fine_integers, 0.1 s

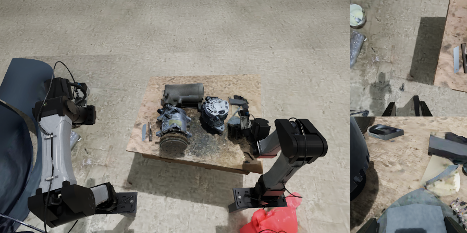R 353 -277 21, 82 24 -52, 28 -96 -1, 73. L 279 364 248, 45 0 -89, -1 -100 0, 26. Camera -122 48 901, 51 -2 -86, -4 -100 0
35268,-27658,2084,-25984,-3577,-14500,7305,27896,36353,24848,30572,-100,7211,2603

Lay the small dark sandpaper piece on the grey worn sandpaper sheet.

36379,-28006,5334,-25430,-3720,-15756,7232,27908,36339,24871,30572,-119,7238,2608
